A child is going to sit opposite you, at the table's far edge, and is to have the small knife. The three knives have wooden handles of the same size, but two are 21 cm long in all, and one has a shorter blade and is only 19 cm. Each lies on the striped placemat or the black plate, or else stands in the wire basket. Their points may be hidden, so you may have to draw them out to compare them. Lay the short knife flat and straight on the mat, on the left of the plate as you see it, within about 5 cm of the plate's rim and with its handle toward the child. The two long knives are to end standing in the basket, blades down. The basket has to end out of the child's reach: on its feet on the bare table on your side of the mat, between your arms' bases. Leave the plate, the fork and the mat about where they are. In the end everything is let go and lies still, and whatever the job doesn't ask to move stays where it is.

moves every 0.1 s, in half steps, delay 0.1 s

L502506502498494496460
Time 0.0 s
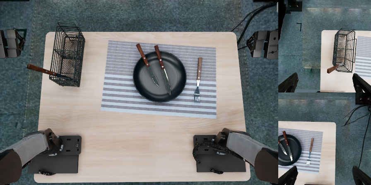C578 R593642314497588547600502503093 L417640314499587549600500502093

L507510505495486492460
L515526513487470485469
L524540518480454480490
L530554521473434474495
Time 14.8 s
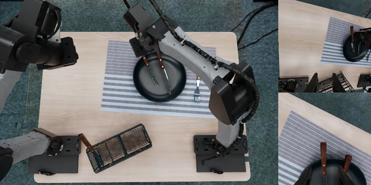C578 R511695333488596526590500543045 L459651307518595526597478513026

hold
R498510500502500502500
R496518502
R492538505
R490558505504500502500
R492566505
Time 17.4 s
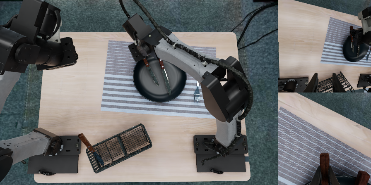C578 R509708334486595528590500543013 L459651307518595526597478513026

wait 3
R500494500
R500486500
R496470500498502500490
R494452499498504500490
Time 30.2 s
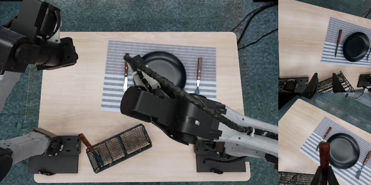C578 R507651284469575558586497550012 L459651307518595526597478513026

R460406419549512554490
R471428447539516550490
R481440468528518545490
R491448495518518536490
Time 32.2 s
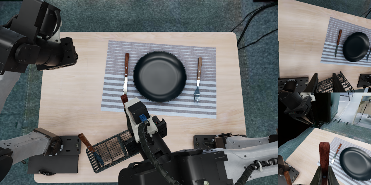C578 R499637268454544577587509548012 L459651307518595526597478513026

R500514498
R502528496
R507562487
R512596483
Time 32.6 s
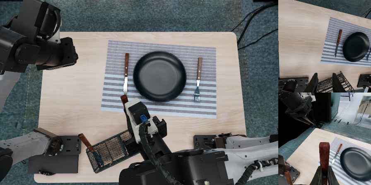C578 R499638268453544577587510548012 L459651307518595526597478513026

R514618479
R514622479
R512610481498506504490
R510598483497506508490
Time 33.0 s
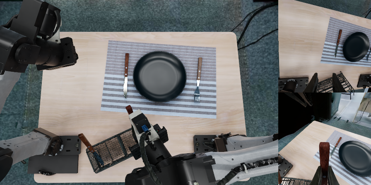C578 R502656264453546576586505550012 L459651307518595526597478513026

R509576487497506508490
R507566491499506506490
R506548495500506504490
R504540498500506502490
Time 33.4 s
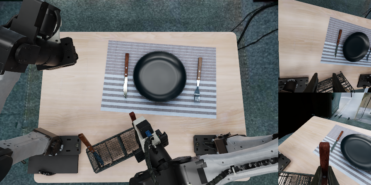C578 R504667261452545575586508550012 L459651307518595526597478513026

R504534502
R506528503
R509526505504504496490
R509526505503502494490
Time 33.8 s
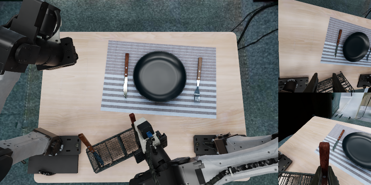C578 R503668261452545575587512549012 L459651307518595526597478513026

R509526505503502494520
R509524505503502494520
R506520503503502494516
R504514502
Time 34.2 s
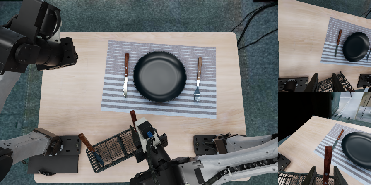C578 R504670261453544576587510548031 L459651307518595526597478513026

R502508502
R504504502
hold
hold
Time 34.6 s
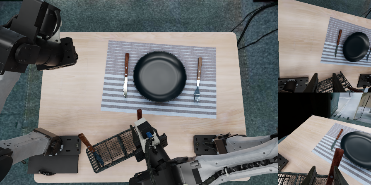C578 R504671261454544577587509548031 L459651307518595526597478513026

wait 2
R502498498
R504496496
R510490483
R515484470
R522466458
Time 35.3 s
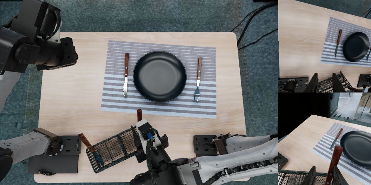C578 R505671260453545576587508548031 L459651307518595526597478513026

R527452451
R534444455
R541444462502506498500
R538454480504508496500
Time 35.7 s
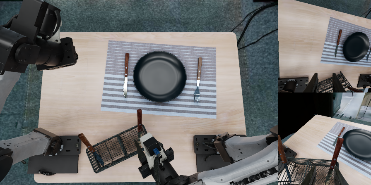C578 R507665250450545574586511550031 L459651307518595526597478513026

R533464491504508496500
R524480504504506496500
R517488504504504496500
R509490505504502496500
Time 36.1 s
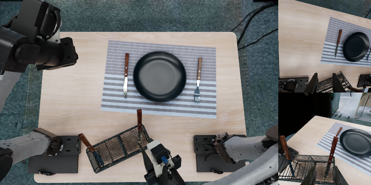C578 R511660247452545576587511548031 L459651307518595526597478513026

R504490504
R502490502
R502490500
R500492500
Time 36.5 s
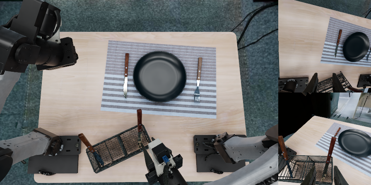C578 R512660248453545576587510548031 L459651307518595526597478513026

R500496500
hold
hold
hold
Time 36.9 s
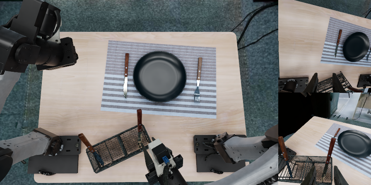C578 R512659248454545577587509548031 L459651307518595526597478513026

hold
hold
hold
hold
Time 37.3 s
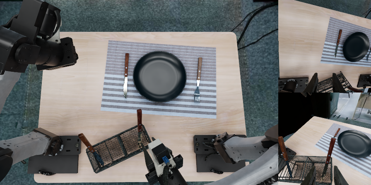C578 R512659248454544577587509548031 L459651307518595526597478513026

hold
hold
hold
hold
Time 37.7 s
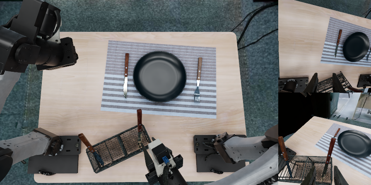C578 R512659248454544577587509548031 L459651307518595526597478513026

hold
hold
hold
hold
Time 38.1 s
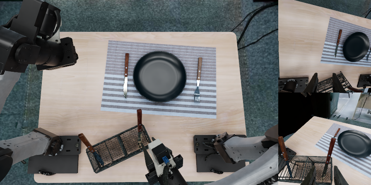C578 R512659248454544577587509548031 L459651307518595526597478513026

done
